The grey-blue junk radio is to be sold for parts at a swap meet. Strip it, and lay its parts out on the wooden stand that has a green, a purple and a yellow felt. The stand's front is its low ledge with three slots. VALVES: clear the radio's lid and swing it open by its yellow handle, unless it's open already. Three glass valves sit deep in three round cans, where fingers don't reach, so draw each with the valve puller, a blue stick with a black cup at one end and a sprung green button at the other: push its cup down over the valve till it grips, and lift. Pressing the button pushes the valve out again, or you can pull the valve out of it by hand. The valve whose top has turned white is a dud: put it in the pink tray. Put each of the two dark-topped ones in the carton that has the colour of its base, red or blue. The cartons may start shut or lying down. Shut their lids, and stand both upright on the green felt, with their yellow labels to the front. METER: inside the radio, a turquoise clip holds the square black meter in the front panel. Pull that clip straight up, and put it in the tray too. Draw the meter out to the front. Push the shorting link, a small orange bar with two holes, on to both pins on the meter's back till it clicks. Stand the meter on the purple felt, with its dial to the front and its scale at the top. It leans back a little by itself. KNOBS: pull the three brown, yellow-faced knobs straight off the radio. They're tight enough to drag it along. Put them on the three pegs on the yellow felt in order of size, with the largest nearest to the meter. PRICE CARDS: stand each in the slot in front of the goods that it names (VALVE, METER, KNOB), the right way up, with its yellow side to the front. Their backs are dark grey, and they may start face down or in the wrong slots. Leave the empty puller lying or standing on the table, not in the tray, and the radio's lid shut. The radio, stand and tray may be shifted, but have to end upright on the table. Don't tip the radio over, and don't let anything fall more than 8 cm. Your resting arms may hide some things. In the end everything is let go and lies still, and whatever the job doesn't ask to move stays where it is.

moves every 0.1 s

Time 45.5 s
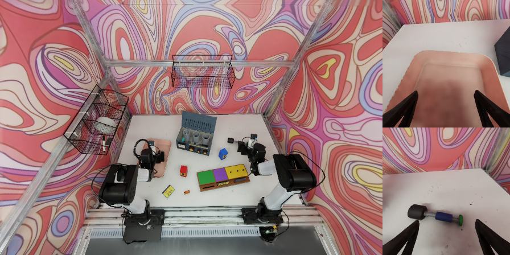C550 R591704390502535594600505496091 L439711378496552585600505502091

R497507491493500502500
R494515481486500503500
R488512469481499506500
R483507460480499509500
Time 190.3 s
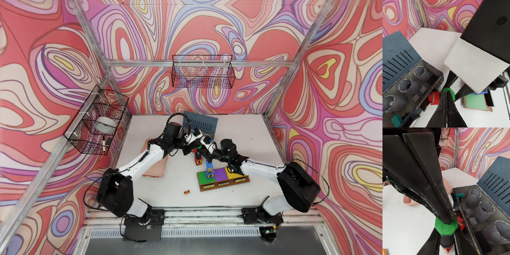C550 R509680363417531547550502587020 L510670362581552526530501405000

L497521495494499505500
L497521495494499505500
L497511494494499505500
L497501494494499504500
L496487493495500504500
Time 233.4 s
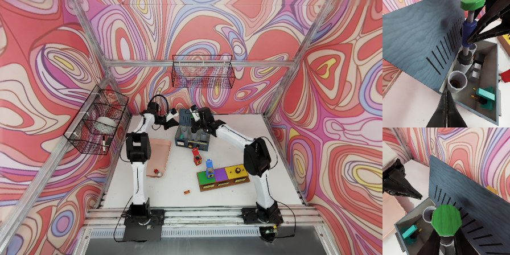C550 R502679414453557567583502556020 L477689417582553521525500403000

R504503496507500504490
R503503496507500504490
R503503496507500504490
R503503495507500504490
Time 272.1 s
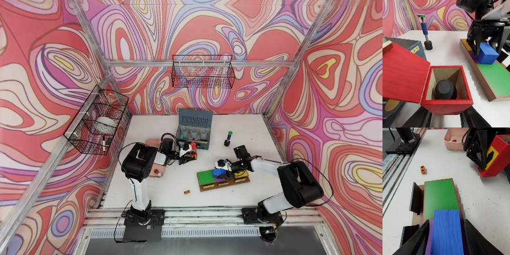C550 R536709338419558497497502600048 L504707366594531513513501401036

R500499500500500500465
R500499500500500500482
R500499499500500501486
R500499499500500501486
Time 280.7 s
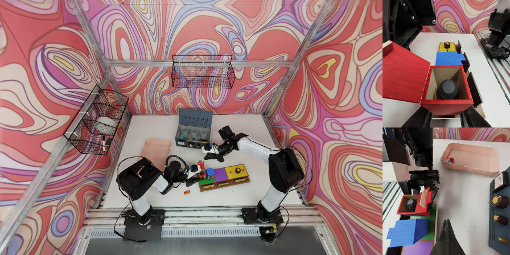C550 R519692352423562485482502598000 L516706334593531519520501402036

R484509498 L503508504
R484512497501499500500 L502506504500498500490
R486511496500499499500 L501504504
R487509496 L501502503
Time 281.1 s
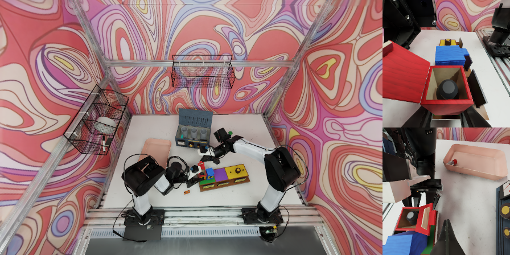C550 R513695350423561482479502598000 L516709335593532520521501402036

R493500494 L501500503
R499491492 L501500503
R504484490 L501500502
R506476488503502499500 L501500502
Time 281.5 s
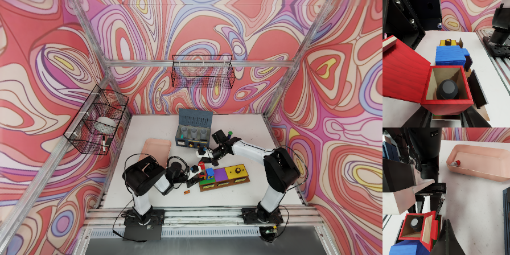C550 R512695346423561480478504598000 L516709335593531520521501402036

R508475482504502499500 L500500502
R509479479503502499500 L500500502
R510488477503502498500
R509494479503502499500
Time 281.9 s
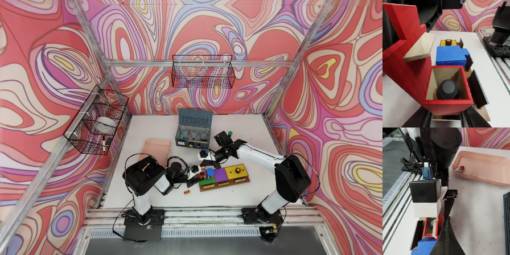C550 R513689339422560480478503597000 L516709335593531521521501402036

R508503481504502499500
R507509484504503499500
R506513490504503498500
R506514496503503497500
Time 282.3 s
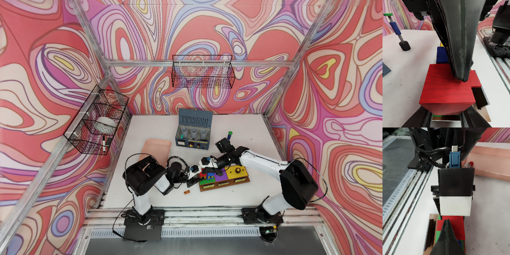C550 R515693331423561479477505597000 L516709335593531521521501402036

R503507503504503498500
R503505504504503498500
R504505503504503498500
R504505503504503497500
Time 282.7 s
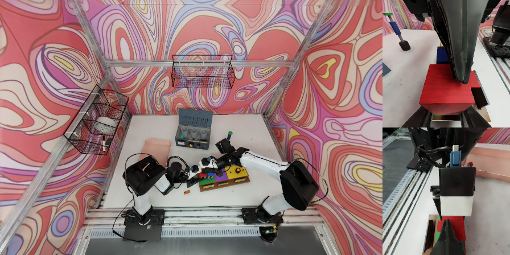C550 R515693331423560480478504597000 L516709335593531521521501402036

R504505503504502497500
R504505503503502497500
R504505503503502497500
R504505503502502497500
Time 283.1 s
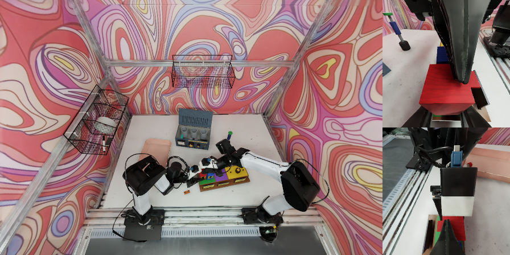C550 R515693331422560481478503598000 L516709335593531521521501402036

R504505503502502497500
R504505503501502497500
R504505503500502497500
R503504502500501497500
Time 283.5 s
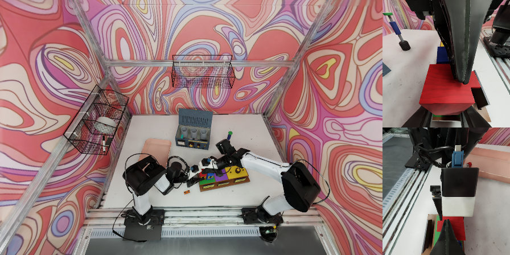C550 R515693331423561482478501598000 L516709335593531521521501402036

R503504501
R504497498499500498500
R507491496498500498500
R512483498497500498500
R517477499497500499500
R518472512499505499500 L500500499500500500517
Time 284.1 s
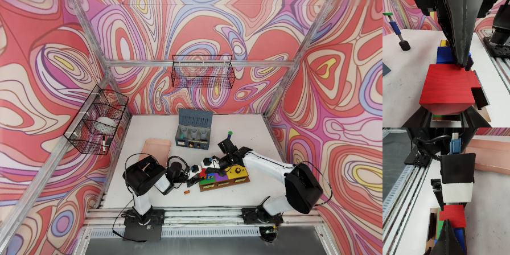C550 R519693332426565483482505598000 L516709335593531521521501402036

R515467523503509499500 L500500499500500500517
R502464543508519500500 L500500500500500500513
R491465557512528500500
R483468568513538503500
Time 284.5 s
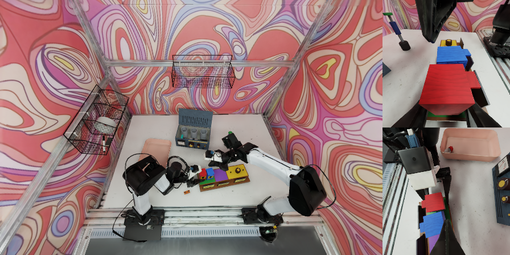C550 R525690343432573502505501600000 L516709335593531521521501402051

R478466576515544506500
R475461577516547514500 L491499495498501501500
R474459577516547519500 L482498490495502503500
R475461574516546526500 L474493487495502503500
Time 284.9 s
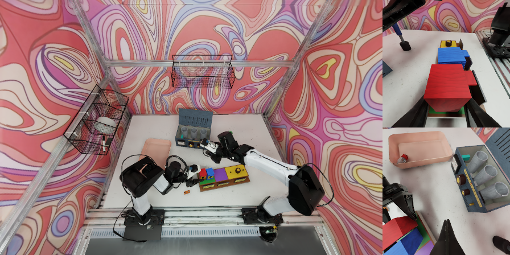C550 R521687362442570541548488587000 L514706335593531520521500402051

R477466570515544530500 L469492486495501504500
R477470562514540532500 L471497487494500505500
R477471558514537534500 L474503489493500506500
R473477550513525529500 L479510493490499507500
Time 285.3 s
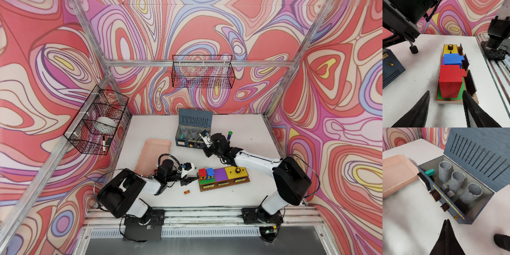C550 R518690378455557569580492559000 L507699335593530523524501403051

R470485543512515523500 L482514495488497508500
R472487533509507517500 L483517504483492511500
R472483527508502514500 L483514515481487513500
R474470520509499513500 L479509531477479516495
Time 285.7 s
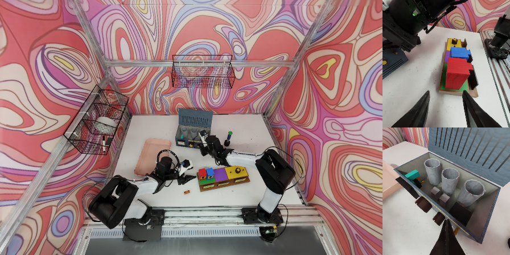C550 R516698385462555574588496548000 L503700338588540526531493405051

R475463516510497513500 L475507540473473519495
R477464512510496512500 L470506546470469522494
R477465512509496512500 L466506548468466523500
R477465512509496512500 L463507549468464525494
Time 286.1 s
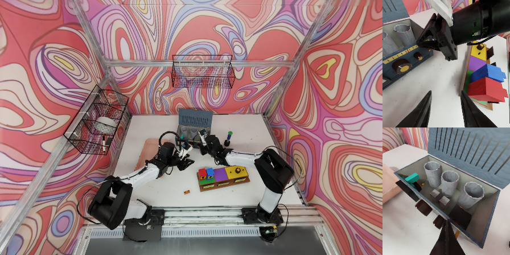C550 R515697386462554575588497547000 L499693357572557539557483419044

R478466512509496511500 L461510547467463526495
R480470509508496510500 L461510543469464526494
R485480505505496507500 L461508540471466525500
R491491501502497504500 L462507535474468524495
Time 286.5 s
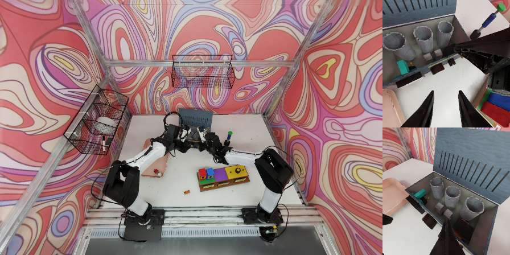C550 R511690389456545578587500549000 L494688377546577543582482445037

R495497500501498502500 L463506532476470524500
L466505526479474522500
L468504523482477521500
L471506515484481517500
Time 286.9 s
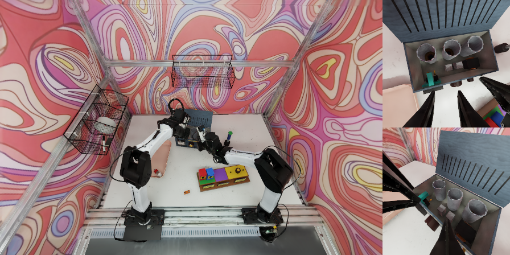C550 R510689389455544578587501550000 L490684393524588541594490467035

L475506511486485515500
R501501499 L479510509488487512495
R501501499 L482510510491488510495
R501501500 L483518505492490509500
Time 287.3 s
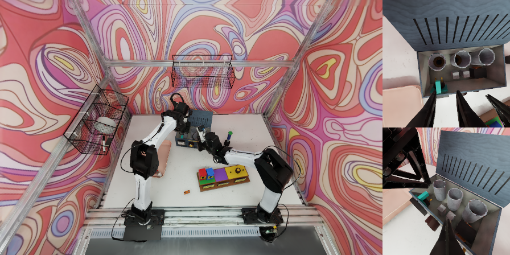C550 R510689389454544578586501550000 L489684400515591539597494476030

R502501500 L483524500492492508500
R501501500 L484522495492493507500
R501501499 L485517494494495506500
L486511494495496506500
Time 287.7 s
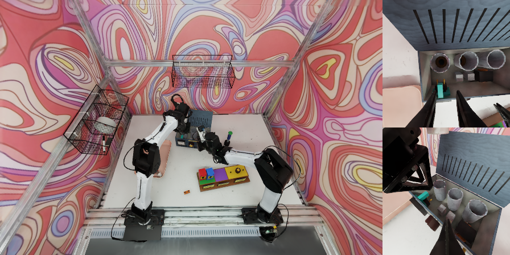C550 R510689389454544578586501550000 L488687401511592537598496479030

L487509494495496505500
L487509494495496505500
L488509494495496505500
L489508494496497504500
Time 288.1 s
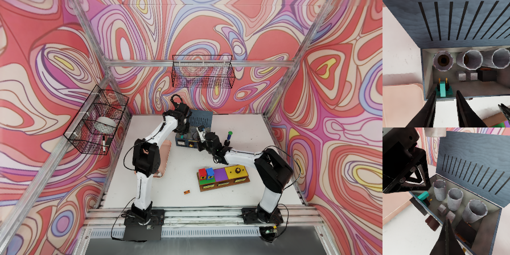C550 R510689389454544578586501550000 L486688400508593535598498481030

L493506496497498503500
L497503497
L499502498
hold
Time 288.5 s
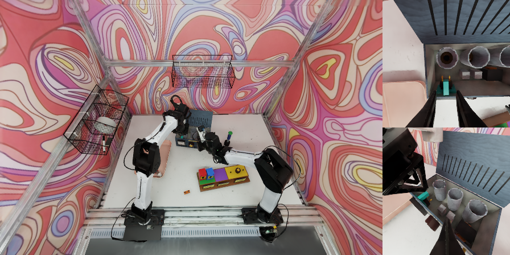C550 R510689389454544578586501550000 L484689399506594534599500483030

hold
hold
hold
hold
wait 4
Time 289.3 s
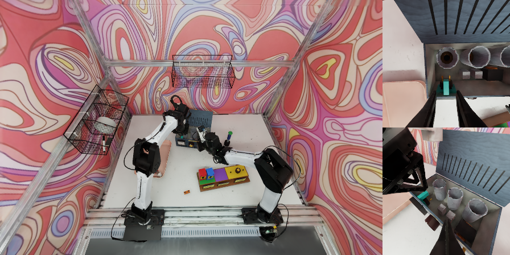C550 R510689389454544577586501550000 L484689399506594533599500483030

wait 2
R498506504 L501507503
R495513508 L501514506501500500500
R495519508 L501521506
R495523508 L500526505
R500525503497500498500 L499527502499500501500
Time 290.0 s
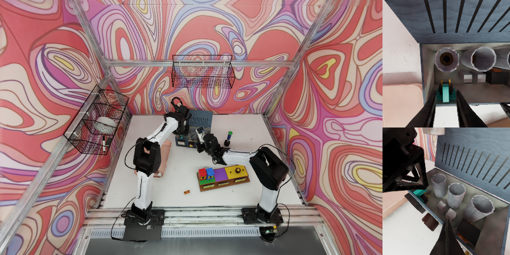C550 R509695389455546577586501550000 L485694400506594533599500483030

R504527499495500496500 L499524501
R508537494492500493500 L499516501
R511548490489500491500 L498510501
R512553489488500490500 L499505502
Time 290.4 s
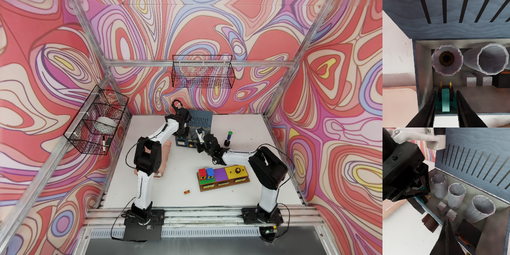C550 R509695390455545577586501550000 L485698400505594533599500483030

R513559487486499488500 L499504501
R513559487485500488500 L498505500
R514558486485500487500 L498505499
R514558486485500487500 L498504499
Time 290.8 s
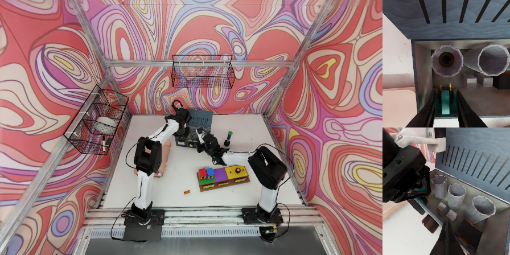C550 R509695390454544577586501550000 L485699401506594533599500483030

R514558486485500487500 L498501500
R514558486485500487500
R514558486485500487500 L498499501
R514558486485500487500
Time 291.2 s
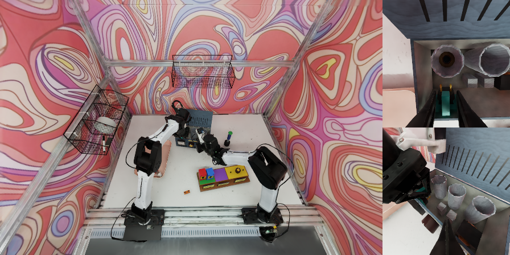C550 R509695390454544577586501550000 L484700401505594533599500483030

R514558486485500487500
R514558486485500487500
R514558486485500487500
R514558486485500487500
R514558486485500487500
R514558486485500487500
R514558486485500487500
R514558486485500487500
R514558486485500487500
R514558486485500487500
R514558486485500487500
R514558486485500487500
R514558486485500487500
R514558486485500487500
R514558486485500487500
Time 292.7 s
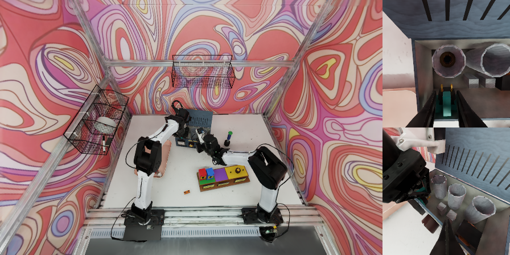C550 R509695390454544577586501550000 L484700401505594533599501483030

R514558486485500487500 L500499499500500500470
R514558486485500487500 L500499499500500500470
R514558486485500487500 L501499500500500500490
R514558486485500487500 L500499500500500500491
R514558486485500487500 L500499500500500500491
R514558486485500487500
R514558486485500487500 L499495497499500501491
R514558486485500487500 L498491495497500501491
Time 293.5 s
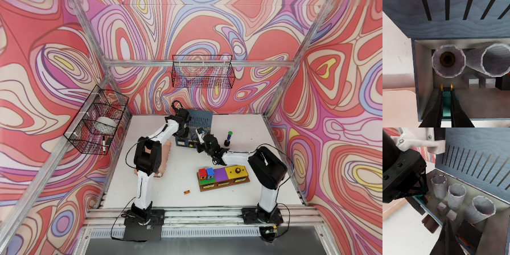C550 R509695390454544577586501550000 L484700401505594533599501483011

R514558486485500487500 L497482494497500501491
R514558486485500487500 L497473493496500501491
R514558486485500487500 L498468494497500501491
R514558486485500487500 L498467495
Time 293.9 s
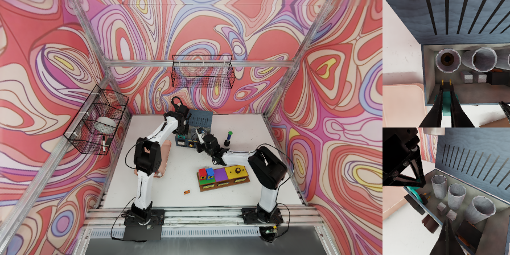C550 R509695390454544578586501550000 L484691401505594533599501483011

R514558486485500487500 L499474498499500500491
R514558486485500487500 L500481501
R514558486485500487500 L500493500
R514558486485500487500
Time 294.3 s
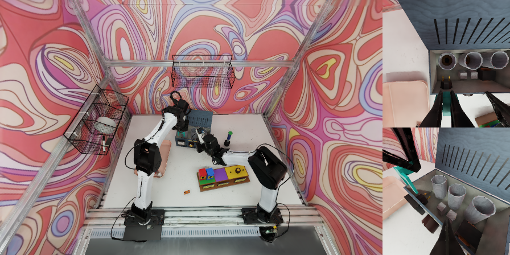C550 R509695390454544578586501550000 L484682401506593535599500483011

R514558486485500487500 L500507500
R514558486485500487500 L500510500497500501491
R514558486485500487500 L501507501
R514558486485500487500 L501503501
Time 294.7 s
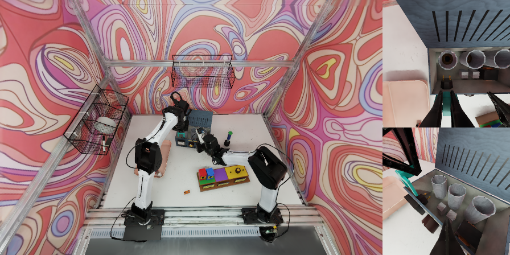C550 R509695390454544578586501550000 L484685401505594533599501483011

R514558486485500487500
R514558486485500487500
R511547490488500490500 L492497496502500499490
R508535494491500493500 L482494492
R505522498494500495500 L467495488503499499491
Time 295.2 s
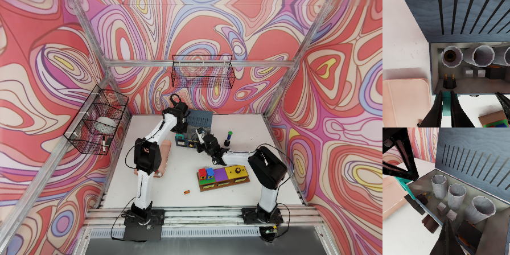C550 R509695390454544578586501550000 L481688399503595530599502484011

R501509502498500498500 L457487488507498498491
R500500503499500499500 L444494488508496498491
R499492504500500500500 L439500492509494497491
R504487498499500499500 L435507493509493497491
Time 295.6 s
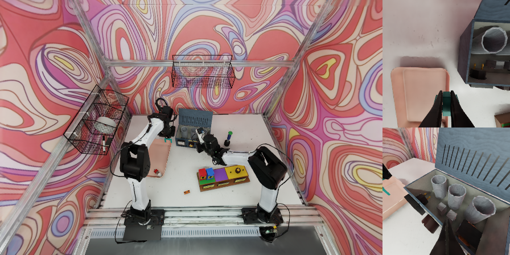C550 R509695390454544577586501550000 L460691393500595530600503493011

R508484492 L434511493508493498491
R513483484497506499514 L442511494508494498491
R517484479496511500507 L450508497509494498491
R510496480492518499510 L465508501510497498490
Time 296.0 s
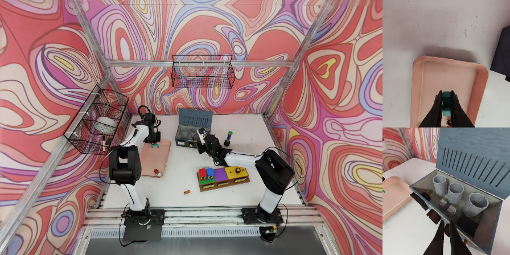C550 R511691384457546578588502548009 L438700388496596529600502504011

R505506486489525498500 L476510503510499498491
R492514491490533497521 L489515505509501498491
R482513495492539497517 L497519506508502498491
R474518496497540496524 L502517504506502498491
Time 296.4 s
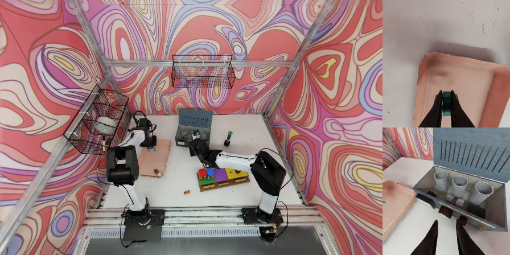C550 R501692379476553581597505525033 L432707387497595531600502506011

R475521495501539495516 L504518502504502498491
R480519496506534494521 L504512502503501499490
R483515497510530494513 L503508502
R490511499511524494514 L503504502
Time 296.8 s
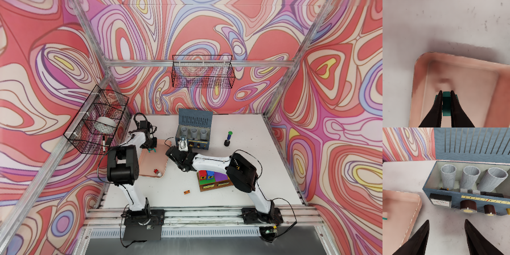C550 R486698377498551586600504500059 L432710387497594533600501506011

R493508500511519495508 L503503502
R496508504509515495509 L503503501
R495508508508512495506 L503503500
R500509512506510495500 L503503500
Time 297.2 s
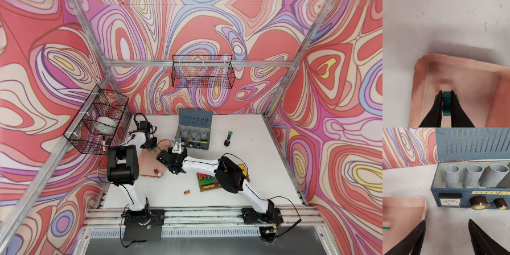C550 R479700378507545589599505489069 L432711387497594534600501506011

R507510514505508494500 L503502500
R511507511504506494500 L503500501
R511504509503505494500 L502499501
R510501507503505495500
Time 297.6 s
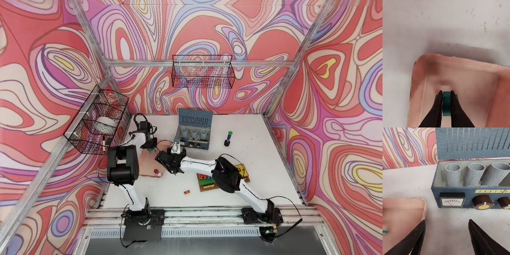C550 R479702378509544589599505488069 L433711388498594534600501505011

R510501507503505495500
R510502507503505495500
R510502507503505495500
R509503506502504495500
